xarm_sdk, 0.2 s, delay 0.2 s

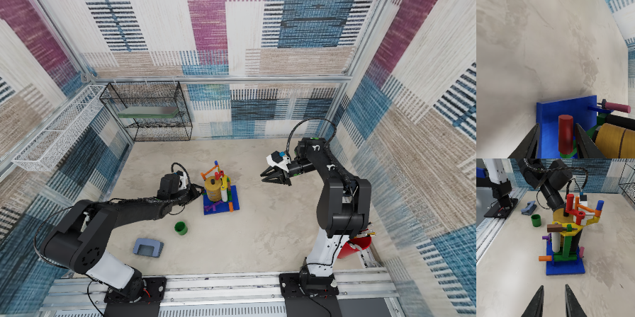R 325 -164 212, -8 93 -37, 100 8 -2, 20. L 363 112 48, 55 -55 -63, 11 -70 70, 36. Camera -45 -60 794, 62 -1 -78, -3 -100 -1
right.set_servo_cartesian([325.0, -163.8, 211.5, -177.3, -68.2, 92.0])
right.set_gripper_position(187)
left.set_servo_cartesian([363.3, 111.9, 48.1, 131.7, -19.3, 28.9])
left.set_gripper_position(332)

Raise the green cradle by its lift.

right.set_gripper_position(181)
left.set_servo_cartesian([371.4, 108.0, 54.1, 131.2, -20.6, 29.5])
left.set_gripper_position(342)
